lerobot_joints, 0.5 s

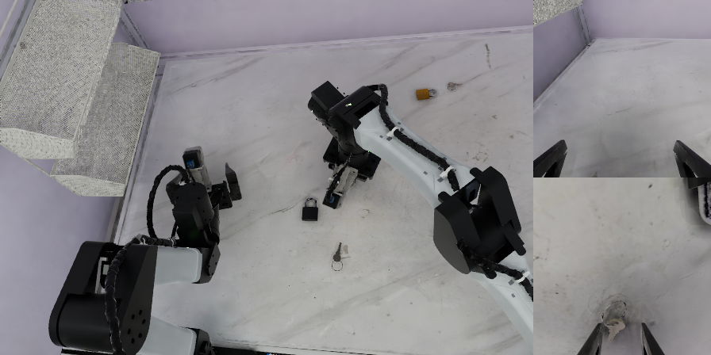R joints 40 152 143 -77 -1 -118, 399 35 18, 4 6 -100, 37 93 7, 33. L joints -1 92 18 52 -17 -1, 374 343 71, 89 27 -36, 25 -96 -10, 95. Camera 1 2 848, 41 23 -88, 10 -97 -21
{"right_j1.pos": 39.8, "right_j2.pos": 151.7, "right_j3.pos": 143.2, "right_j4.pos": -76.5, "right_j5.pos": -0.6, "right_j6.pos": -117.8, "right_grip.pos": 35, "left_j1.pos": -1.3, "left_j2.pos": 91.8, "left_j3.pos": 18.0, "left_j4.pos": 52.4, "left_j5.pos": -16.9, "left_j6.pos": -0.9, "left_grip.pos": 100}

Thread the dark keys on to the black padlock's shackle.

{"right_j1.pos": 40.0, "right_j2.pos": 150.7, "right_j3.pos": 140.9, "right_j4.pos": -75.8, "right_j5.pos": 0.2, "right_j6.pos": -117.8, "right_grip.pos": 35, "left_j1.pos": -1.3, "left_j2.pos": 91.8, "left_j3.pos": 18.0, "left_j4.pos": 52.4, "left_j5.pos": -16.9, "left_j6.pos": -0.9, "left_grip.pos": 100}
